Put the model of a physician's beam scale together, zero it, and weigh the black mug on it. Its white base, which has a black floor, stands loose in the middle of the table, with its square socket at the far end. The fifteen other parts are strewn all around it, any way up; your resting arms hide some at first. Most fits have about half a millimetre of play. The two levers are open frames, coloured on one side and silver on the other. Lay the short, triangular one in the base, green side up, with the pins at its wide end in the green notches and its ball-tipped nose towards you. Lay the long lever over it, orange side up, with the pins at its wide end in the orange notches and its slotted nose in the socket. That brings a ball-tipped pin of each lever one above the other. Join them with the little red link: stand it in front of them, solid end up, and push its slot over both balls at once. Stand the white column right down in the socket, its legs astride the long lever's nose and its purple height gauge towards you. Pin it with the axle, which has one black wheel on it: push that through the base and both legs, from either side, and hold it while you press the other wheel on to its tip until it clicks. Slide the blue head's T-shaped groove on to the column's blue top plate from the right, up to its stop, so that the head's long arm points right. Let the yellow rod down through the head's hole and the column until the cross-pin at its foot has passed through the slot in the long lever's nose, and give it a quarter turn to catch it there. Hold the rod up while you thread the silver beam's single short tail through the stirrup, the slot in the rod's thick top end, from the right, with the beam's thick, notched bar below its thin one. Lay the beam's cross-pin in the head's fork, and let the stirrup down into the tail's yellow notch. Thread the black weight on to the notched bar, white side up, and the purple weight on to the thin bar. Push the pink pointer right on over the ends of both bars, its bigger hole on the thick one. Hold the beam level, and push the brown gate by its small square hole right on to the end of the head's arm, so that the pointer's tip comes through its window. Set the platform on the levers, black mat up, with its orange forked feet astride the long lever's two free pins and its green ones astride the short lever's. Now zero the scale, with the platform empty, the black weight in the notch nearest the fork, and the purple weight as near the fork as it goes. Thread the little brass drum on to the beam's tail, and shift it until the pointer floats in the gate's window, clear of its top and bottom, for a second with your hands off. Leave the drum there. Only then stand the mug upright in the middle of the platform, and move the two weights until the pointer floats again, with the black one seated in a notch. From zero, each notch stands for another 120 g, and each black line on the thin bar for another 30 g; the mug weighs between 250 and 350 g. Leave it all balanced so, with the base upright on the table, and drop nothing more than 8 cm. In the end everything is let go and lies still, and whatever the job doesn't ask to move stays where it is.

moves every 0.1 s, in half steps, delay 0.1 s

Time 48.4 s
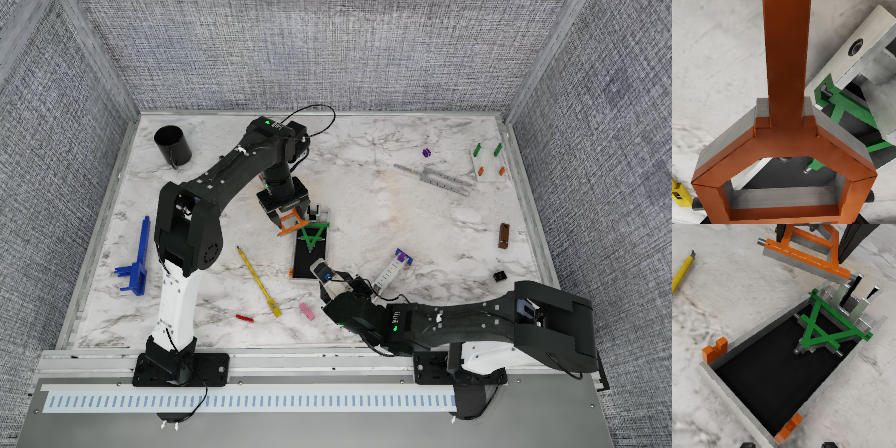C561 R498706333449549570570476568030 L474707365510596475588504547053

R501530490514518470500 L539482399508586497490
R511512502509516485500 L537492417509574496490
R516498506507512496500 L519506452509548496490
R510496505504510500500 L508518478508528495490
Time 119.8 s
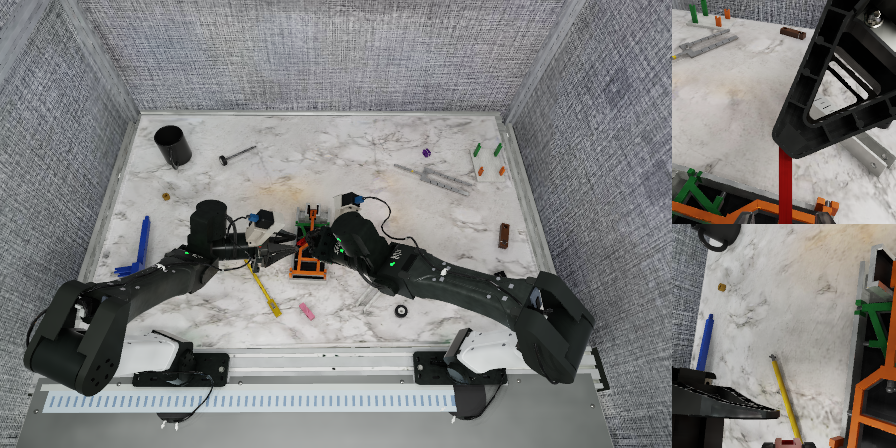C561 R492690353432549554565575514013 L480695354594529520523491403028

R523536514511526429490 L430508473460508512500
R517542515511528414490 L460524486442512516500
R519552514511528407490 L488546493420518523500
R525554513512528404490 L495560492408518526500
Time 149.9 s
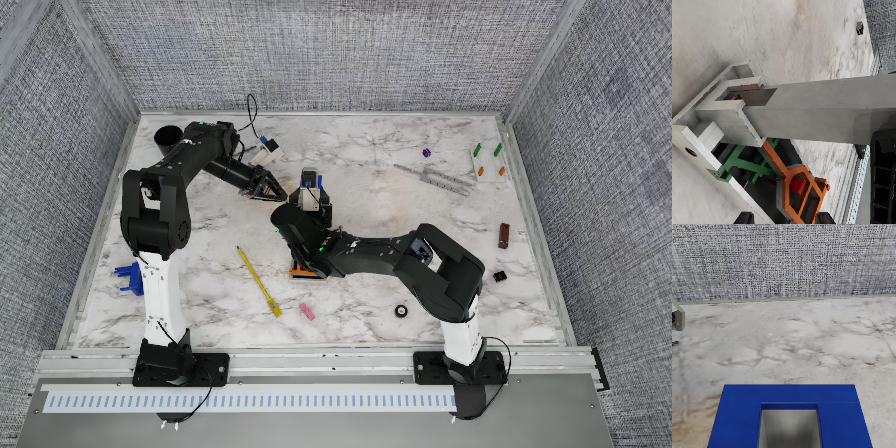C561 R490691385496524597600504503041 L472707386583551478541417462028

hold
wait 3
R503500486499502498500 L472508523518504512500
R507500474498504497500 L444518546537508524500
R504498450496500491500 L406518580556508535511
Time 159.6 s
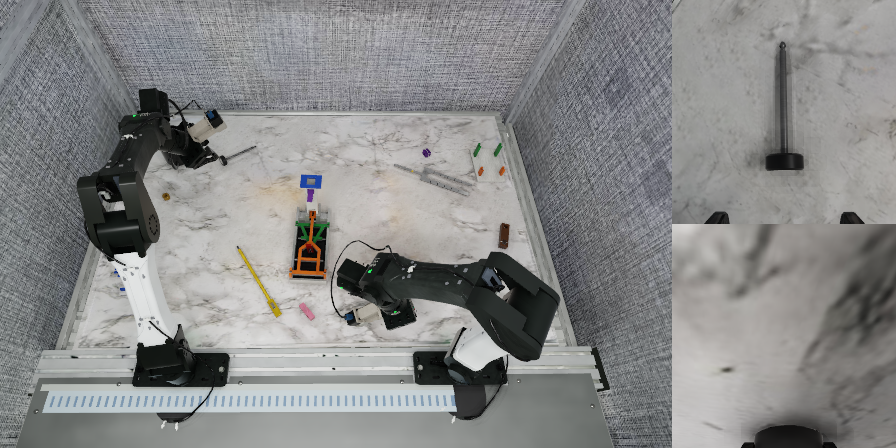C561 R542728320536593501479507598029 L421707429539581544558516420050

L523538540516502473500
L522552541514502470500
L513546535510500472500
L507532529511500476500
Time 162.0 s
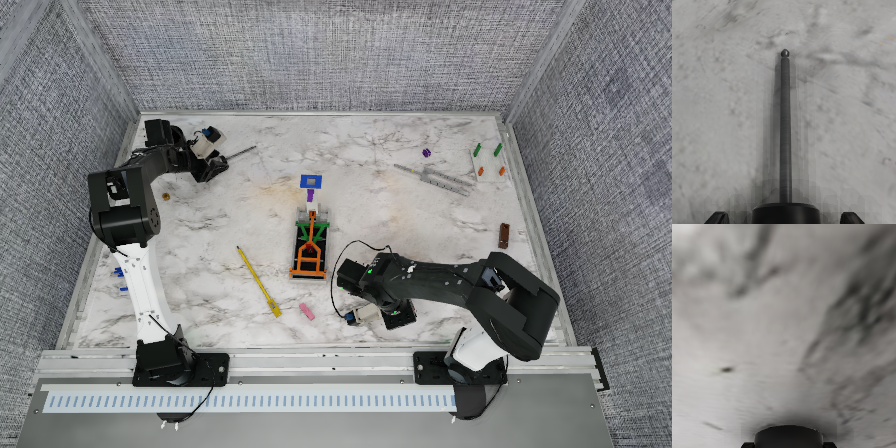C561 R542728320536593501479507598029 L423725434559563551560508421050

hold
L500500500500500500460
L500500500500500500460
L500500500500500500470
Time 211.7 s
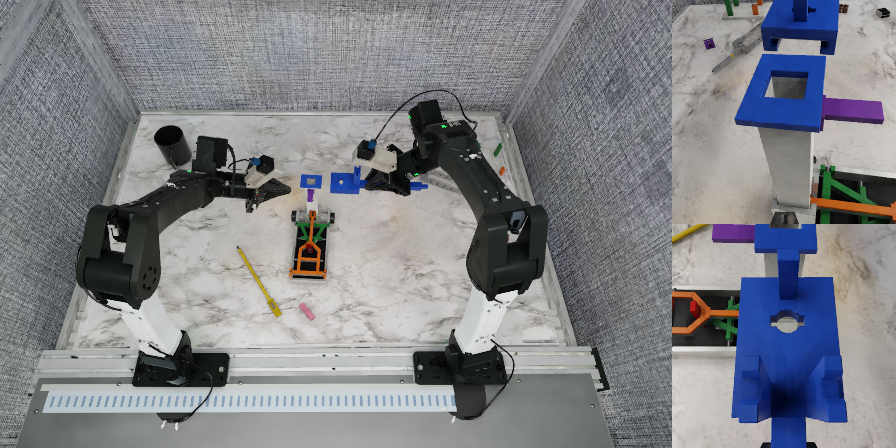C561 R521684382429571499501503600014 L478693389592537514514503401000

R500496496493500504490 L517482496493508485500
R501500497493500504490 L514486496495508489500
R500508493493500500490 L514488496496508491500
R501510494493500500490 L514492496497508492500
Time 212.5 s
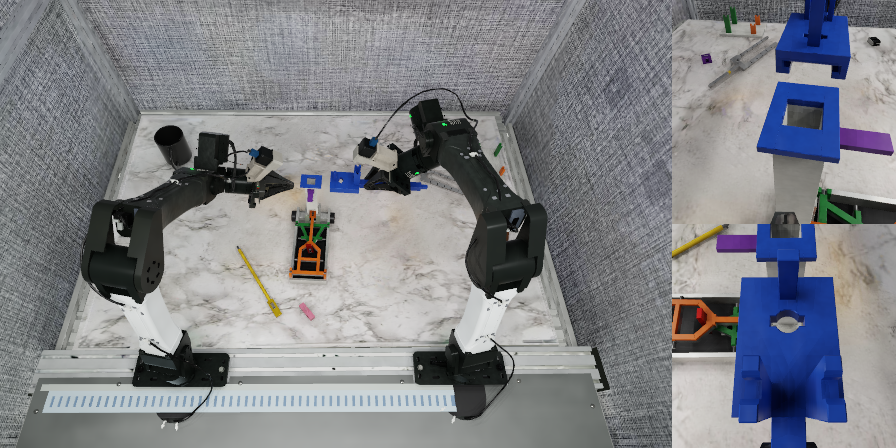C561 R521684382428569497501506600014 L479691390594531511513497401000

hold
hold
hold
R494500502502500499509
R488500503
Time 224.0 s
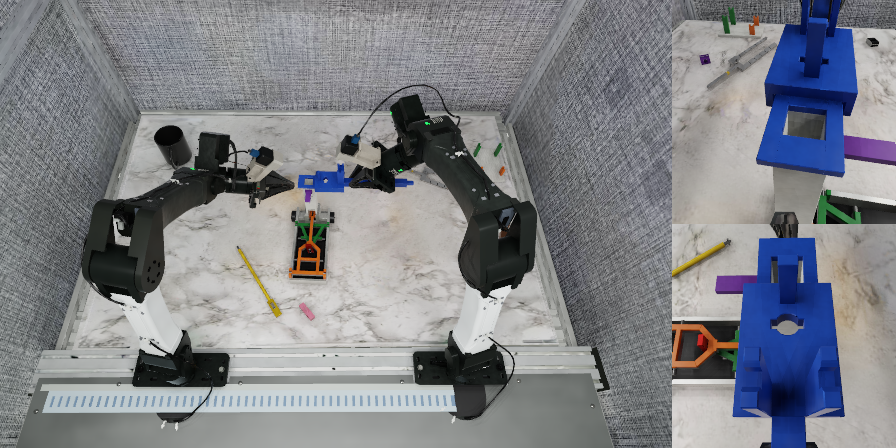C561 R512682382428570496501506600014 L479691390594531511512496401000

R487512506
R485512507
R484514508
R500500500500500500500
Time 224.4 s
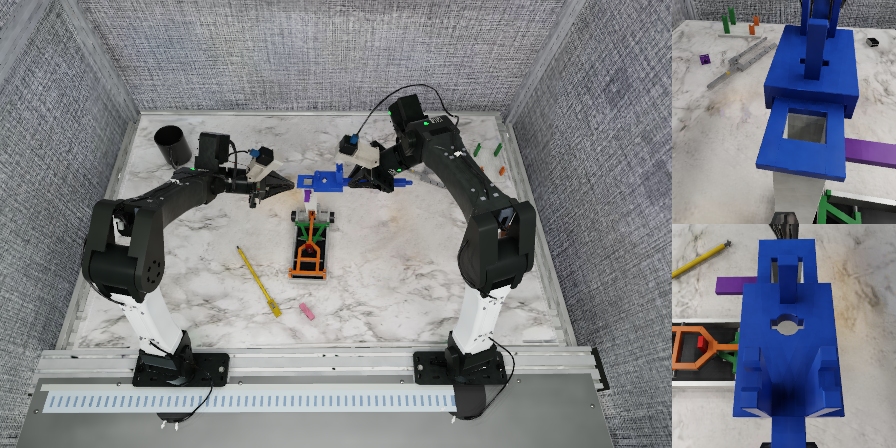C561 R512682382428570496501506600014 L479691390594531511512496401000

R500500500
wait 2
L506500501
R498502501499500503500 L510500501
R499502503 L514500500503498501500
R499504503500500504500 L516500502
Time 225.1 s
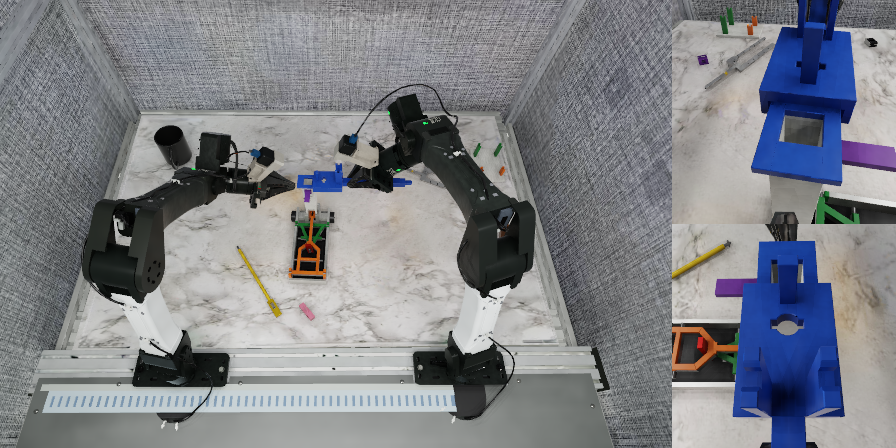C561 R511682382429570496501506600014 L480691389594531510512496401000

R499504503 L514500503
R499506503500500507500 L512502500
R499506503500500507500 L511504498
R499508503499500510500 L508506497
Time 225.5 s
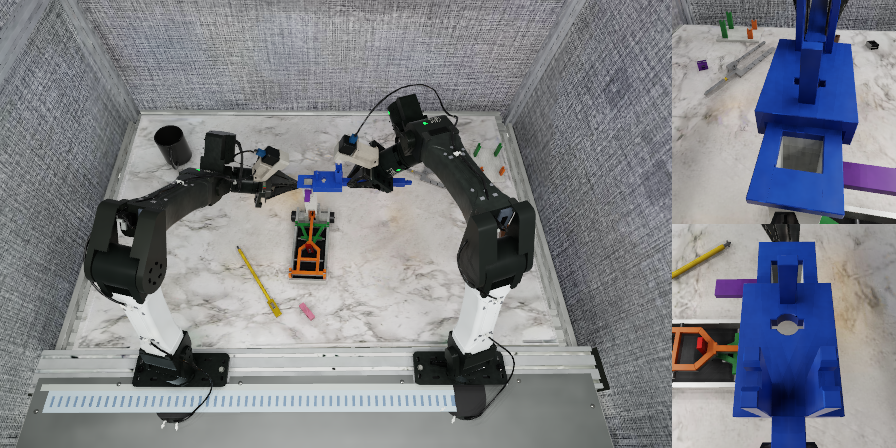C561 R511682382428570496500506600014 L483690390594531510512497401000

R501506502498500508500 L506504498
R501506502498500508500 L502504499
R501506502500500507500 L502504499
R501506502501498509500 L502504499
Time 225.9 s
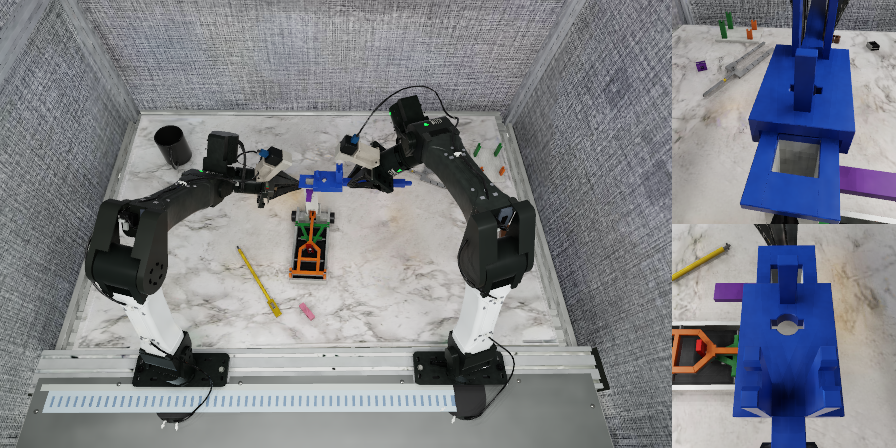C561 R512682383427568496501506600014 L484690389594531511512497401000

R501508502501500509500 L502504496
R501508502500500507500 L502504496
R500506500500500507500 L501506497
R503504501 L502504499
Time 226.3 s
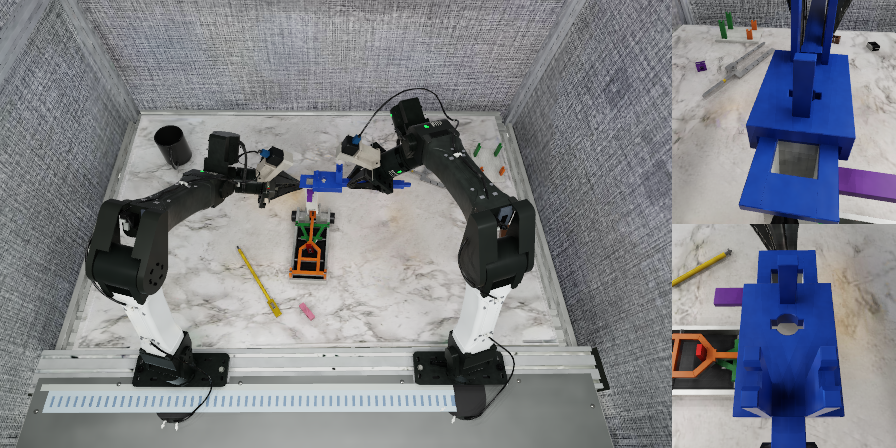C561 R511683383425566496500507600014 L485690389594531511512497401000

R504504500 L502504499
R506504501 L503504498
R506504501 L501504497
R504502500 L501504497
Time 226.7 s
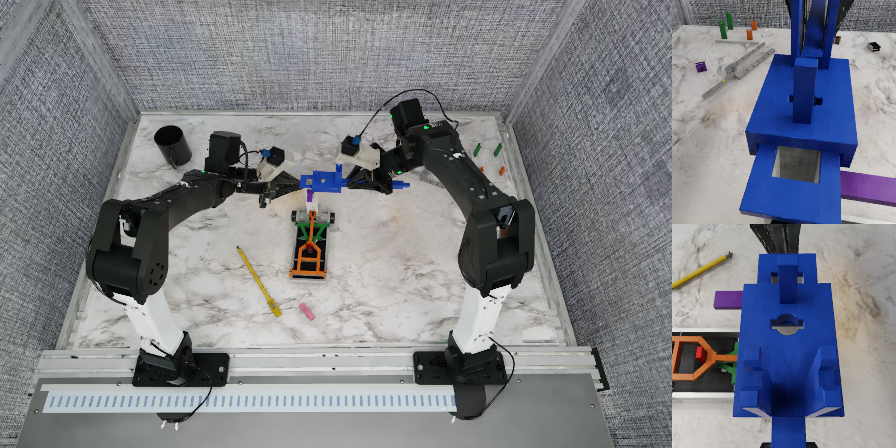C561 R511683383424565495499507600014 L485690389594531511512497401000

R503502498 L501506497
R503502498 L501504497
R505500497
R505500497
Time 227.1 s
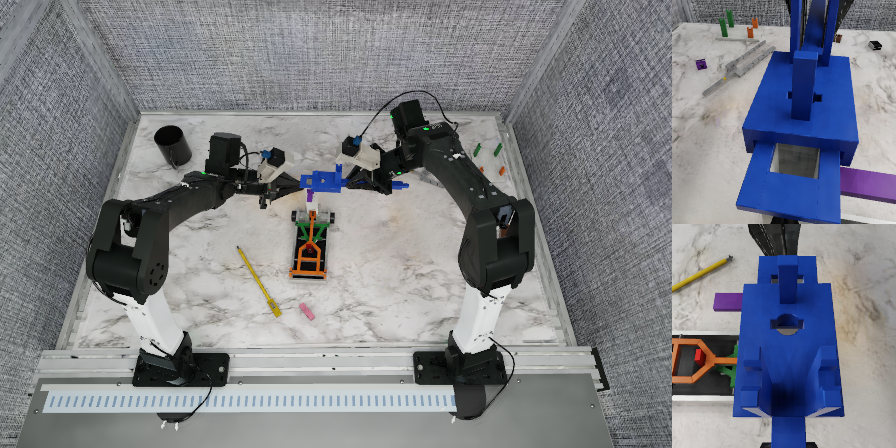C561 R511684383423564495499506600014 L485691389594532511513497401000

R503500498
R503500498 L499496498
R503500498 L499496498
L499496498
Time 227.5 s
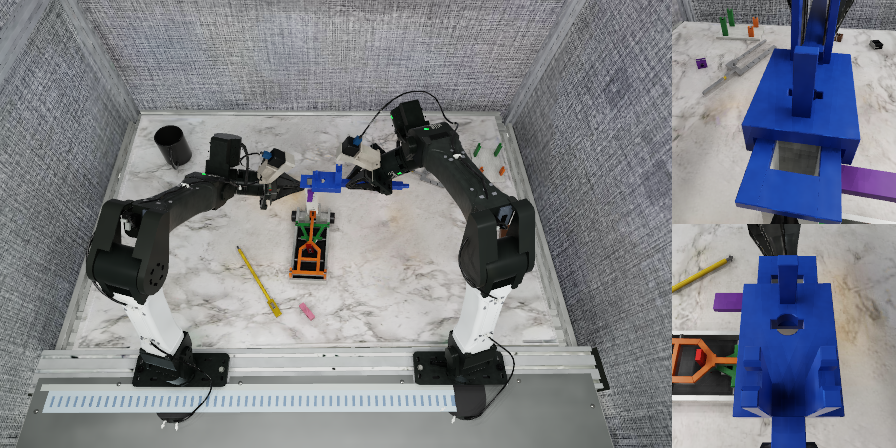C561 R511684383423564495499506600014 L485692389594532512513497401000

L498494501
L498494501
L498496501
hold
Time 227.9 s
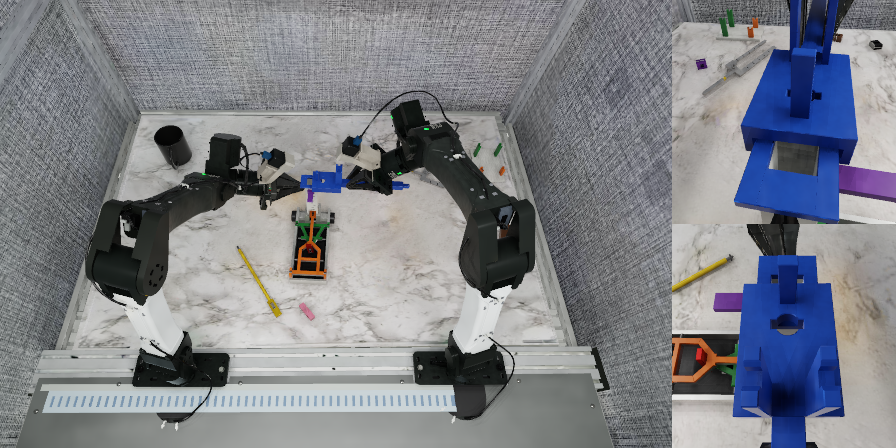C561 R511684383423564495499507600014 L485691389594532512513497401000

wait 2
R499500503 L498498501500500500509
R497500502 L501496502
R494500502 L501496502501500497500
R492500503
R492500503 L501496502501500494500
R492500503
R491500504
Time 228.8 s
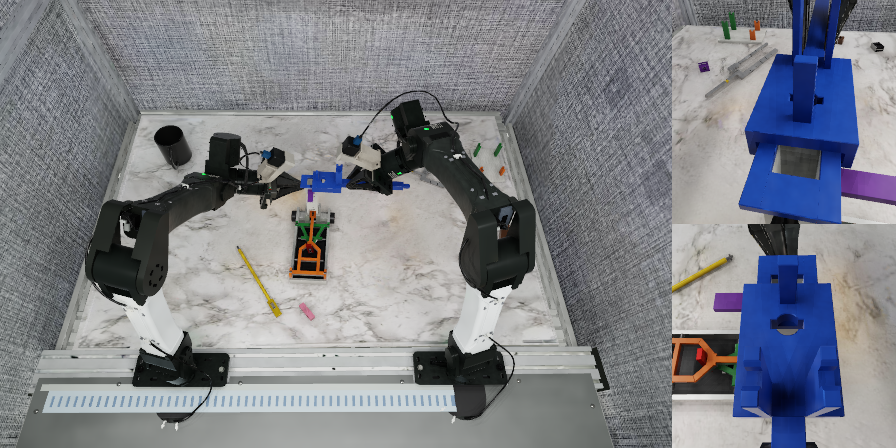C561 R511684383423564495500507600014 L485691389594531512514498401000

R489500502 L500502496501502494500
R488500503 L501502494501502494500
R485500503504500500500 L501500494501502494500
R483502504 L502500496500502496500
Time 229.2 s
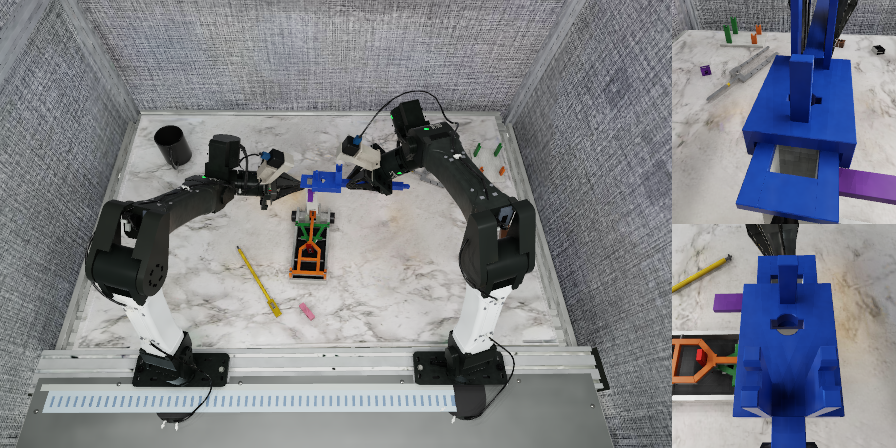C561 R511684383424564496501508600014 L485691389595529513514499401000

R481502503 L501498497501502494500
R481502503 L501498497501502494500
R481502503 L501498497501502494500
R482502505 L502500499
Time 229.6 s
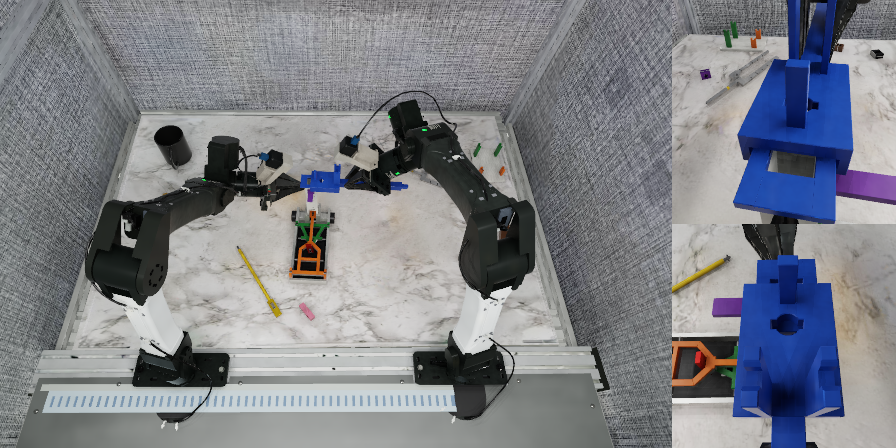C561 R510683382424565496501507600014 L485691389595527513514499401000

R481502503 L502502499501502494500
R481502503
R479502504 L501504502
R479502504 L501506502
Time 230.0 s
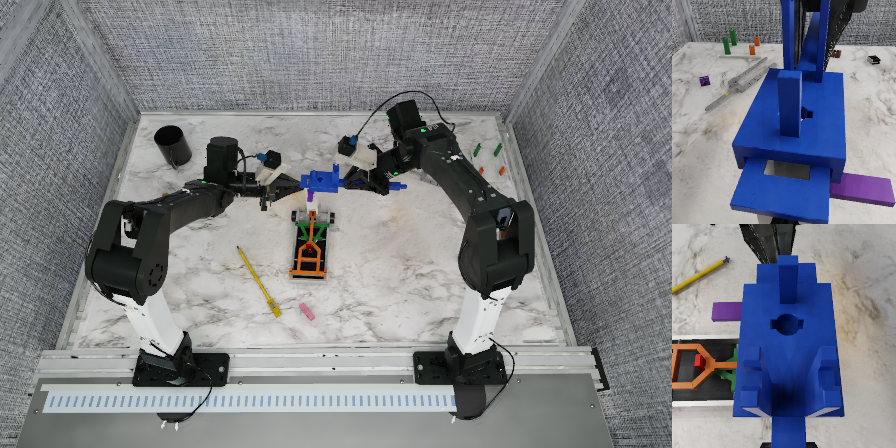C561 R509683382424565497502507600014 L485690389596524512513499401000

R479502504 L499508503499498498500
R479502504 L499510503
R478502502 L499510503499498498500
R476502504504496502500 L499510503
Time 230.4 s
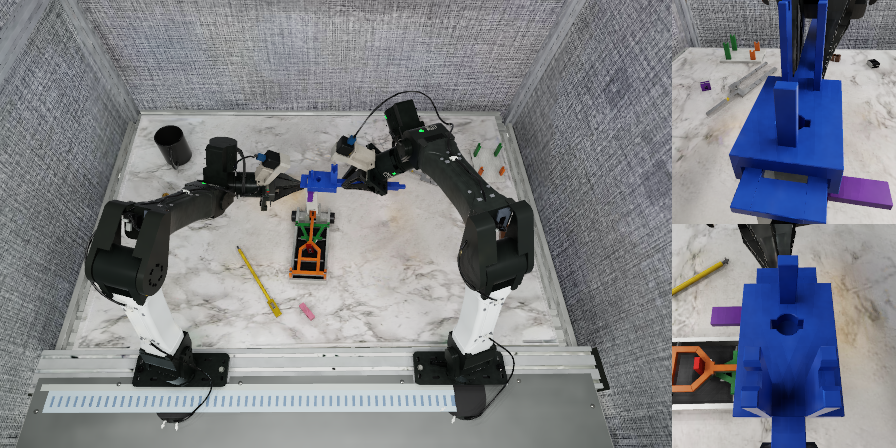C561 R508683383424565497502507600014 L485689389597523512513500401000

R476502504504496502500 L500510500
R472500501505494504500 L503510498497500499500
R469496501505492508500 L507508496
R467494500507492510500 L509506492497504499500
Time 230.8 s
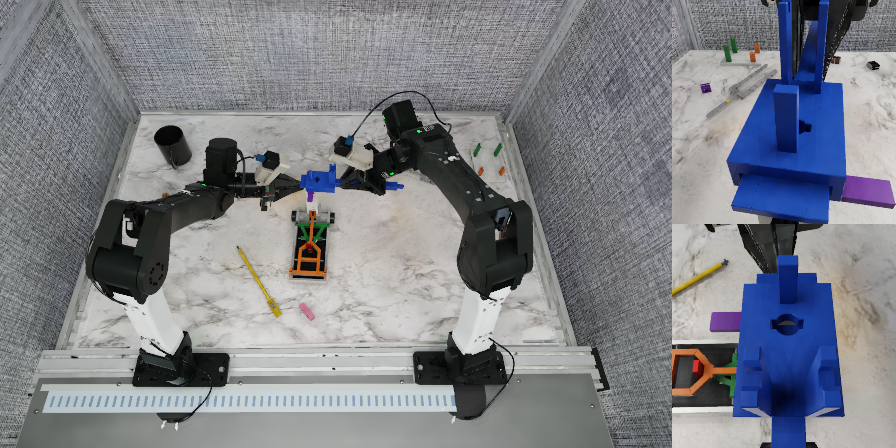C561 R507683382424565497502506600014 L485690389597521512513500401000

R463490498505490511500 L514502489
R460486497506488513500 L517500486500508500500
R459484496507488515500 L518498484500508500500
R453480494506486517500 L521498481501510497500
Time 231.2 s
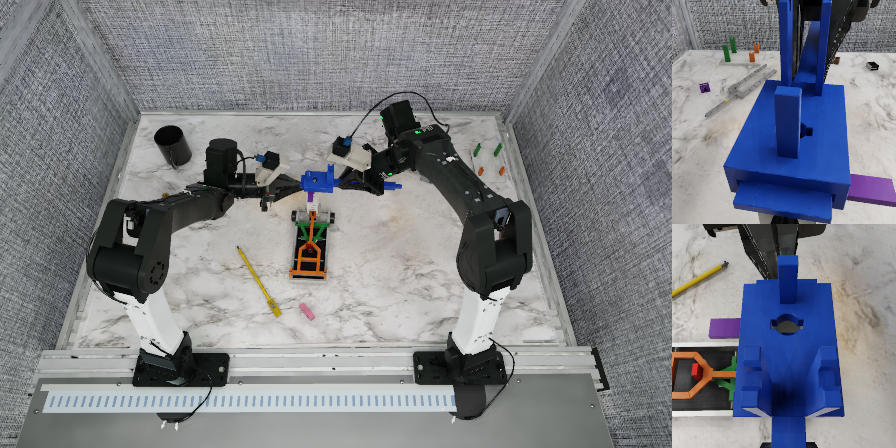C561 R506683382424565497501505600014 L486690389597521512512499401000

R451476494507484519500 L525496479501512497500
R452476493507484519500 L525496479501512497500
R452478493507484519500 L524496478500510500500
R452478493507484519500 L524496478500510500500
R452476493507484519500 L524496478499510498500
R460482497507488515500 L518498484500508500500
R467486497506490513500 L513500487500506500500
R474490500505492511500 L511500491498504501500
R474490500505492511500 L511502491
R478494500503494508500 L507502493
R484496501502494506500 L505504497498500501500
R488500503502496503500 L502504499
R493502504501498502500 L498506501498498504500
R493504504 L498506501
R493502504 L498506501
R493504504 L498506501
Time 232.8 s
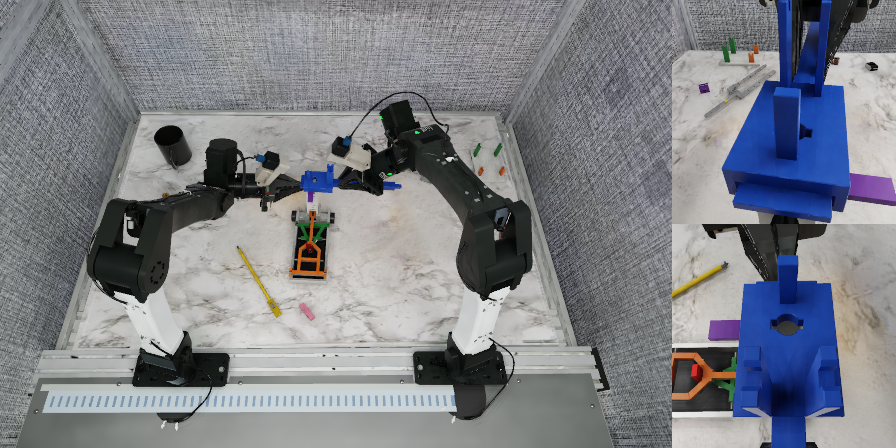C561 R506683382424565497501505600014 L486690389597521512512499401000

R493502504 L499504503
R493502504
R493504504 L500500504
R495504503 L500496504
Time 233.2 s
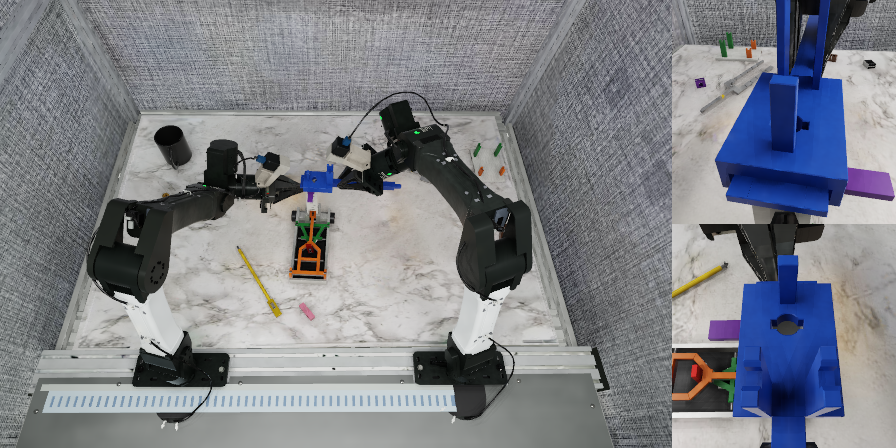C561 R506683382424565497501505600014 L485691388597522511512497401000

R495504503 L502494506
R495504503 L500494504
R495502503 L500494504
R497502502 L500494504
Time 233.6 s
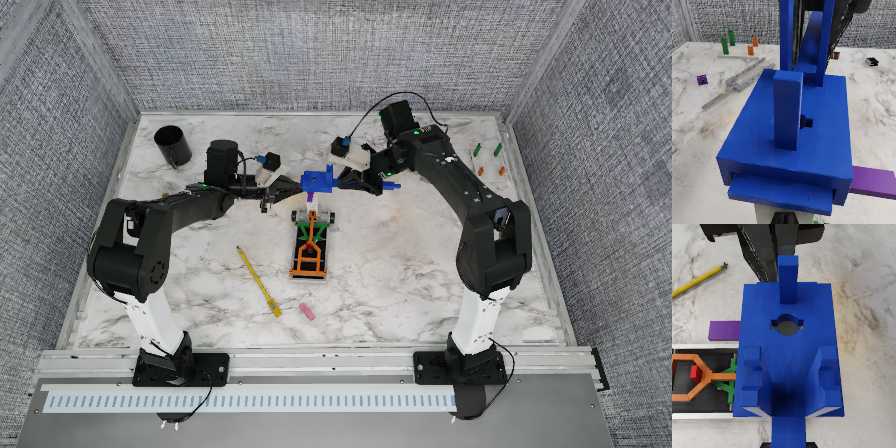C561 R506683383424565498501505600014 L485692388597523512513497401000

L501494502
L501496502
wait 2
R501502502 L500498500501500497507
R498502501
hold
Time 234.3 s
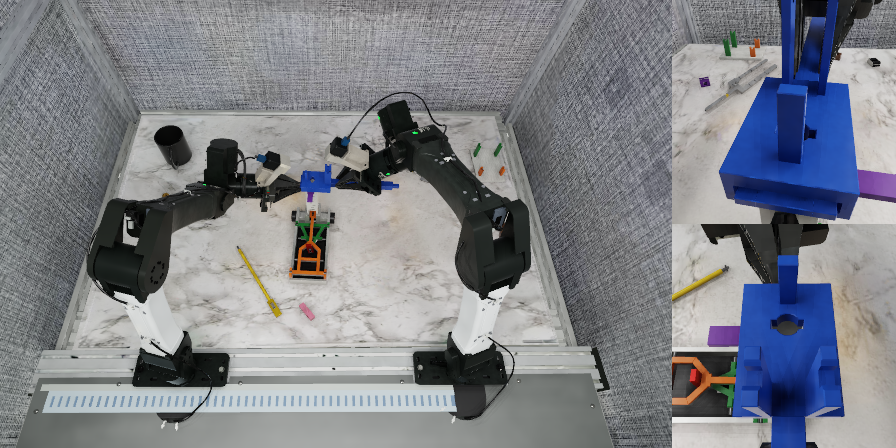C561 R505684383423564497500505600014 L485691389597523512513499401000

R498500501 L499502498
R493498500500498500500 L503504493
R487494499501496502500 L505504490496504498500
R483490496503494505500 L507504486496506498500
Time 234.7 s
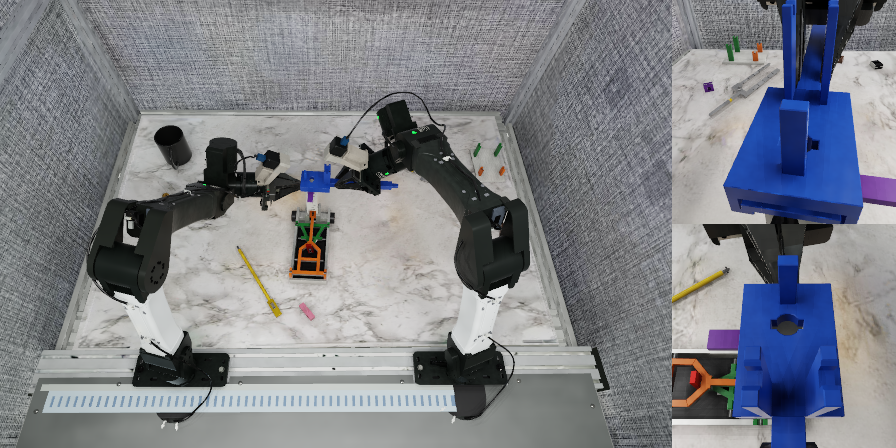C561 R504684383423564496500505600014 L485690389597522513513500401000

R482488495504494507500 L511504484496508498500
R477486494505492508500 L515502479498510497500
R471482492507490510500 L518502476498510497500
R465476489507488515500 L522500471498514497500
R456472488508486516500 L527498468500516496500
R456472488508486516500 L527498468500516496500
R459472488508486516500 L527498468500516496500
R459472488508486516500 L527498468500516496500
R459472488508486516500 L527498468500516496500
R467478490506490513500 L519500474498512497500
R474484493507492510500 L515502479498510497500
R481488496504494507500 L512504482498508497500
R483490496504494507500 L511504484496508498500
R488492496503496505500 L507504486497506499500
R493496497502498503500 L504506488497504499500
R497498499503500501500 L502506492
R502502499501500497500 L498508494497502499500
R503502501 L497508495
L498508494
L498508494
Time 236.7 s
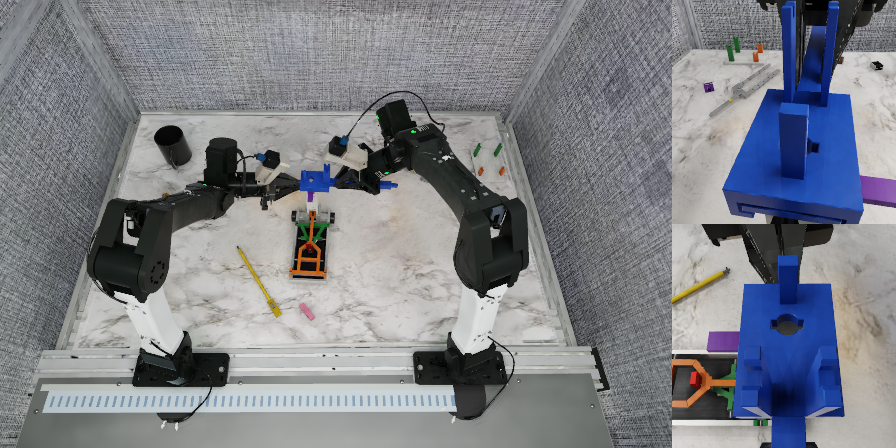C561 R504684383423564496500506600014 L486690390597521513513500401000

L498508494
L498508494
L498508494
L498508494
L498508494
L497508495
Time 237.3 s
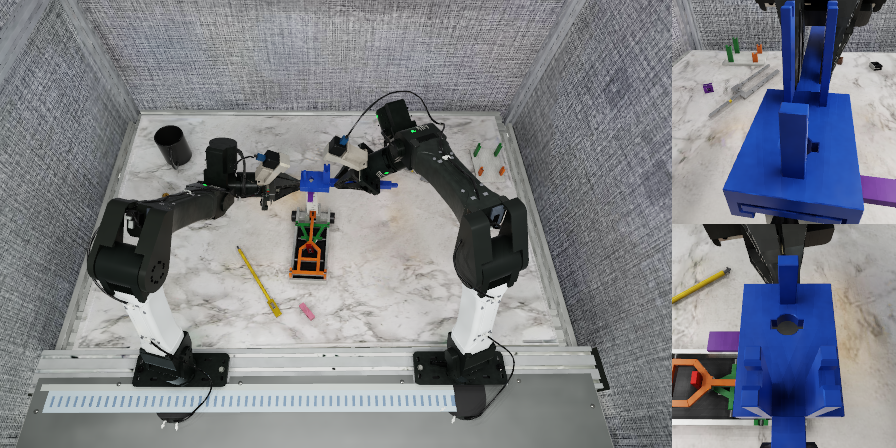C561 R504684383423564496499506600014 L486690389597521513513500401000

L498506497
hold
hold
hold
R502502499500502500515
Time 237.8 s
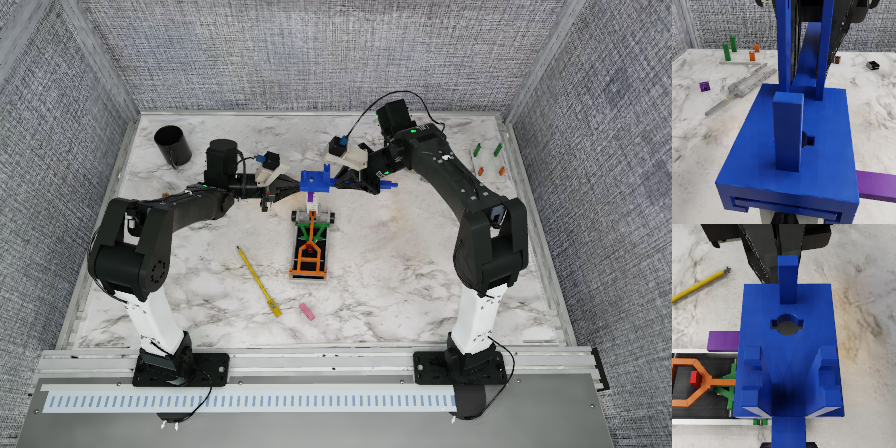C561 R504683383423564496499505600014 L486691389597521512512499401000

R502502499500502500515
R502502499499502498509
R503502498
R503502498
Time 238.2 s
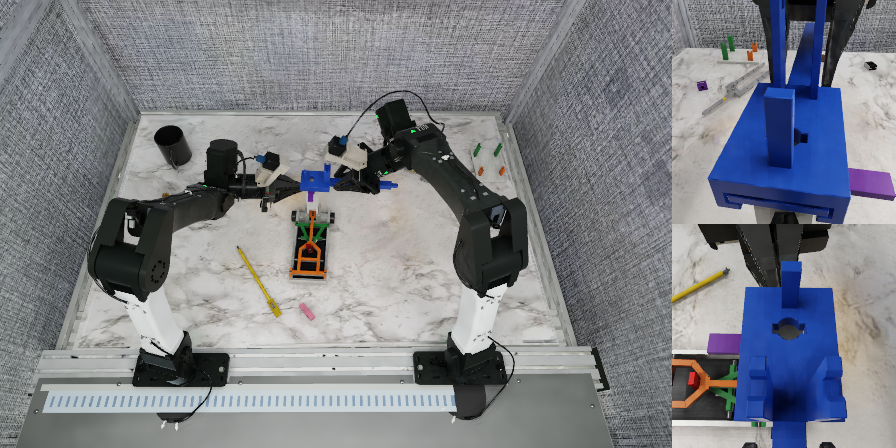C561 R504683383423564496499505600028 L486691389597521511512498401000

R503502498
R503502498
R503502498
R503502498
R503502498
R503502498
R503502498
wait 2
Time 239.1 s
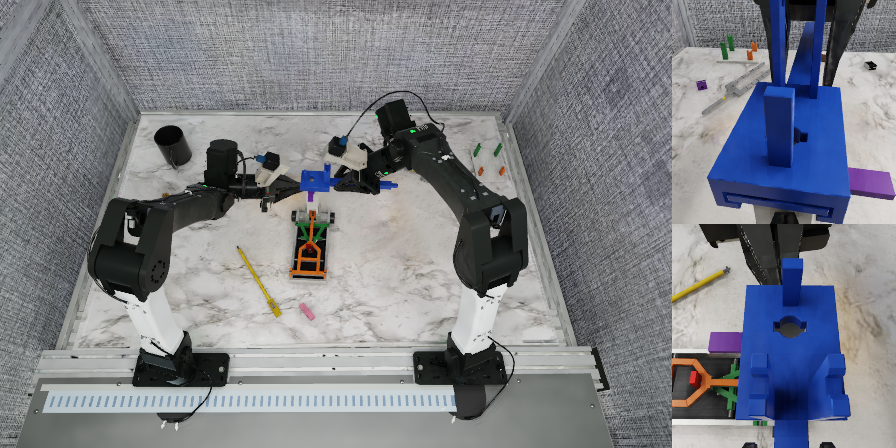C561 R504684383424564496499505600028 L486691388597521511512498401000

hold
R510494493498498501500 L476510496494498513500
R518486488497496499500 L451520491489500526500
R535472487497498499500 L439520480494504539500
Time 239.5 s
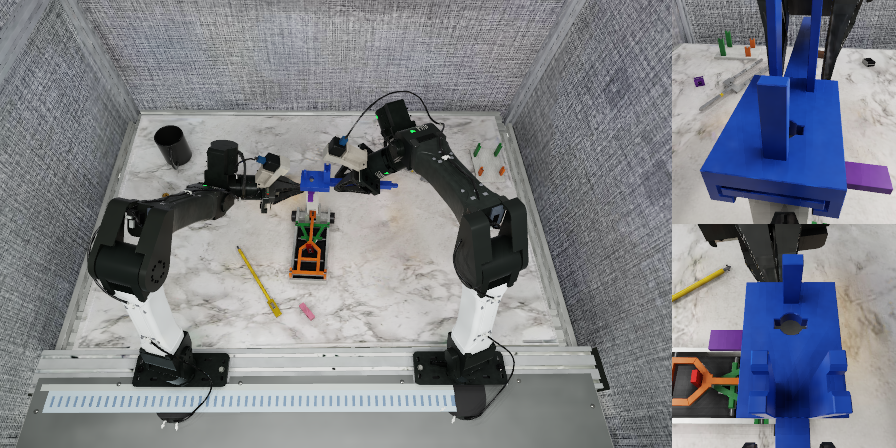C561 R504684382424565495499507600028 L485693388596524510511496401000

R547454491497498499500 L436512470506508546500
R564430504501506502500 L453512431516520558500
R575414509504512502500 L468514399525530567500
R591418522507520503500 L475512383531538573500
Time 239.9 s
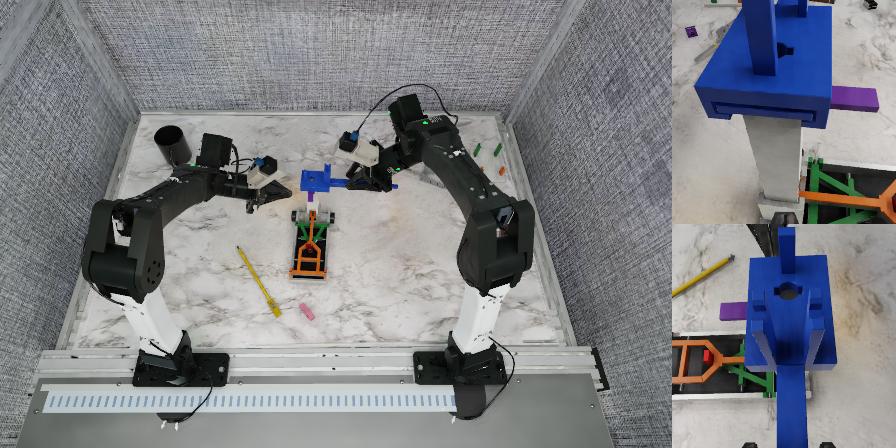C561 R512680383426567496503510599028 L477696385589545508508502400000

R602426536509524503500 L479512375534542578500
R605474551510526505500 L477514379533542581500
R598516560508524505500 L470516384533540581500
R576540548505516504500 L462522386532536582500
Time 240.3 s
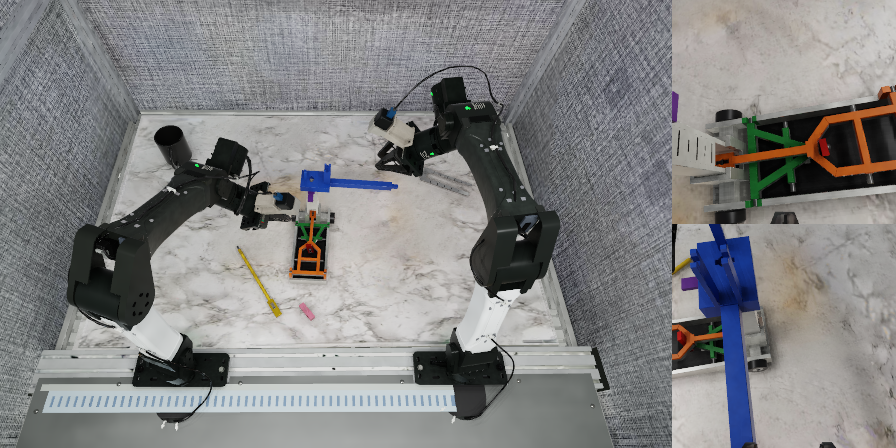C561 R529671390426566510520507598028 L479695368568573502483519403000

R556542542506510506500 L457526385531534585500
R529530531506502506500 L454528389531530585500
R511522521505498504500 L454524396534528583500
R498514516505496504500 L453528402536526582514
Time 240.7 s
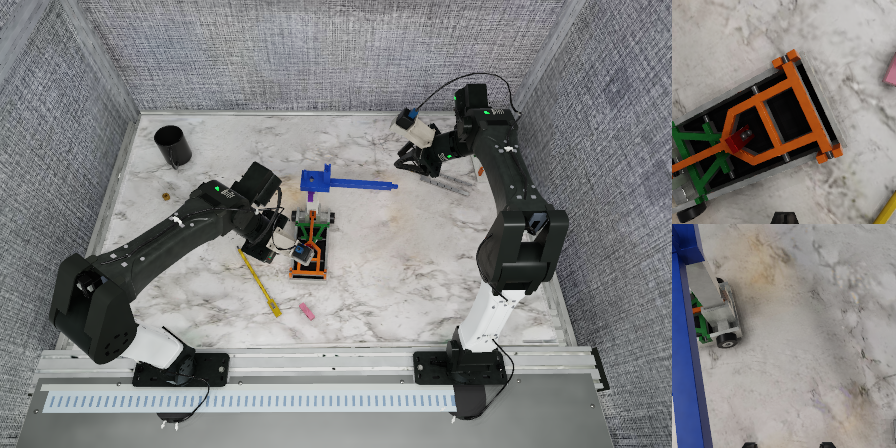C561 R539676394427566517528506596028 L481698348537593505452523415000

R496512512503494505500 L453532404537524579512
R497514509502494506500 L455542405535524577533
R497512509500496504500 L458550408536524574526
R497512509 L463550421532520565514
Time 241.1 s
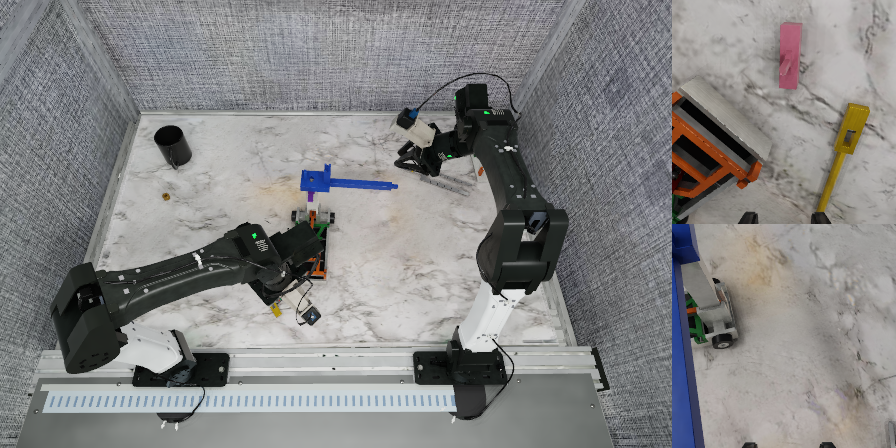C561 R539676395427566518527505596028 L483704328504598517426515434031

R499506506 L466550436530516557500
L466526470522504538500
L467506497516494521500
L467494512512490511500
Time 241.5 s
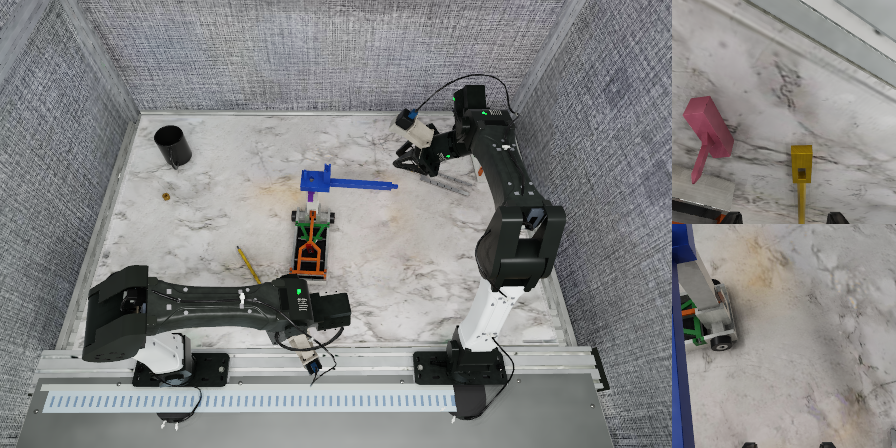C561 R539677396426565517526505596028 L483713315485594529415502447038

L470492510508492509500
L471494507505492508500
L473494506503494508500
L476496504503494508500
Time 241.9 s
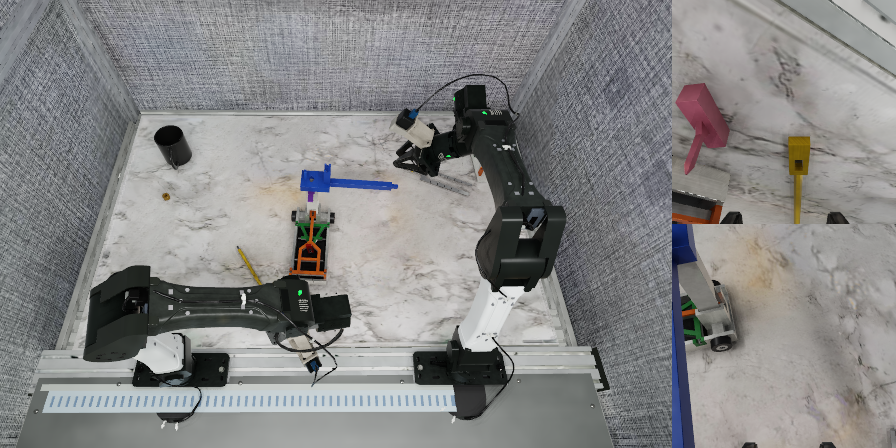C561 R539677396425564517526505596028 L482712316482593531416502445038

L483496504
L491496501
L496496500
hold
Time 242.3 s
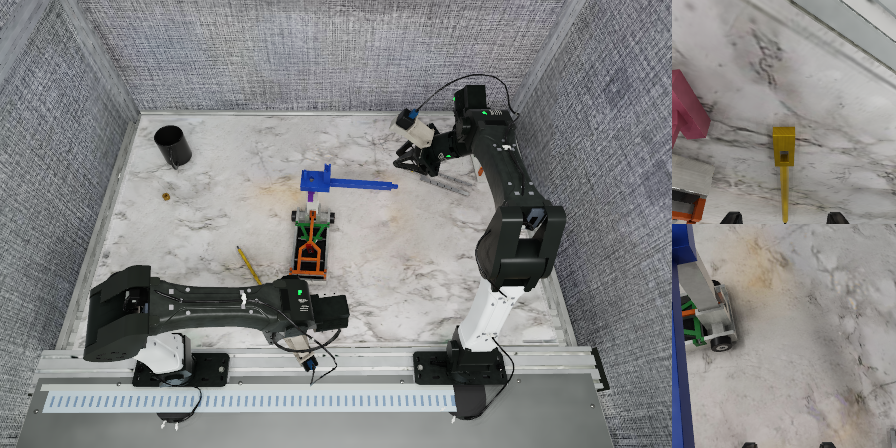C561 R539677396425564517526505596028 L479712317478592532418500443038

hold
hold
hold
hold
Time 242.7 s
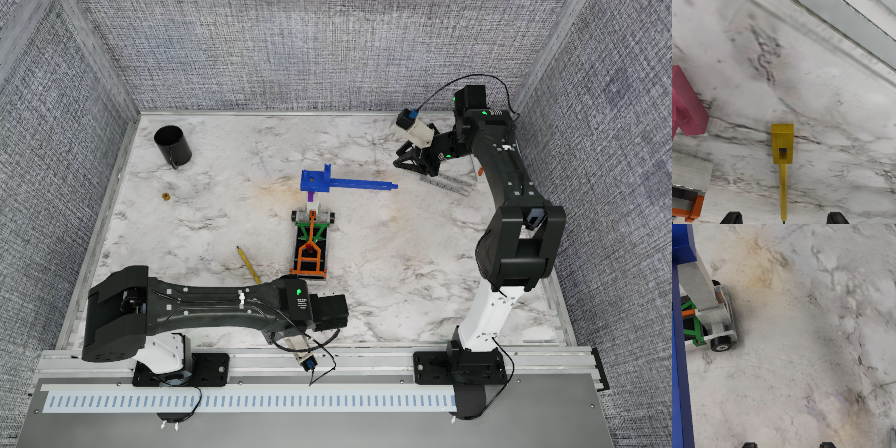C561 R539677396425564517526505596028 L479712317479592532418501443038

L502526511500502496500
L500548519
L504548521501502494500
L510544520500504493500
L514540517500504493500
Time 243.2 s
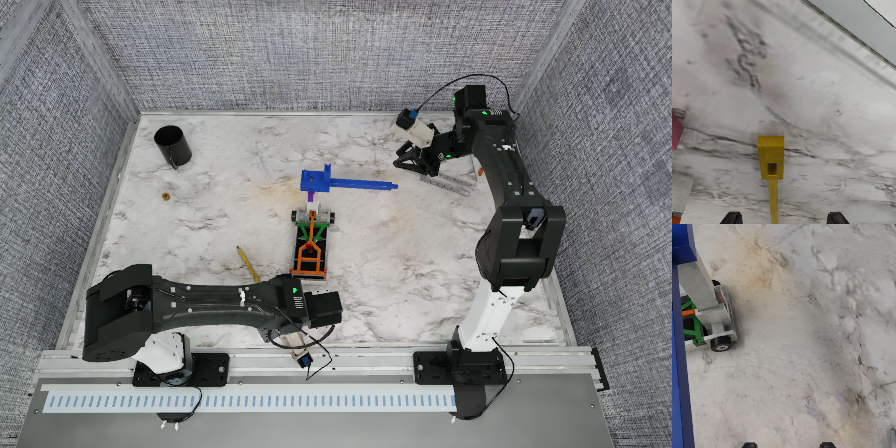C561 R539677396425564517526505596028 L476717319478592531419500441038

L509534513501504497500
L508532512
L507530510
L504526507
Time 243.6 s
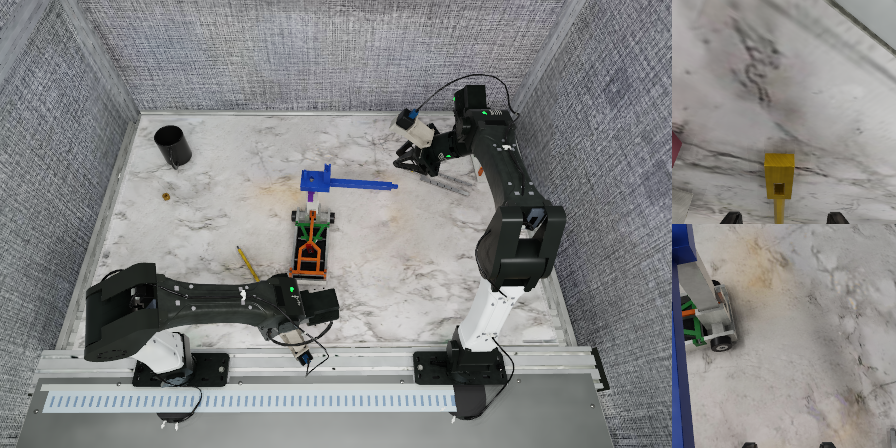C561 R539677396425564517526505596028 L476721321480593532419502441038

L506518506
L509512503
L509512503
L507512503
